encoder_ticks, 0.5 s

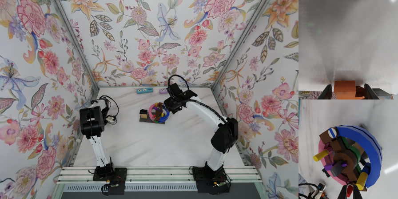R joints 32 105 99 -59 -3 85, 370 -61 187, 34 27 -90, -71 -55 -43, 8. L joints 12 122 84 -61 -28 74, 331 454 17, -22 43 -87, -90 -44 1, 40. Camera -128 70 892, 63 -1 -77, -1 -100 0
2415,3241,3177,1382,2018,3019,8,2180,3439,3000,1357,1726,2887,40

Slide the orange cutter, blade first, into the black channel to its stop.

2415,3241,3177,1382,2018,3018,8,2179,3439,2999,1369,1726,2889,39
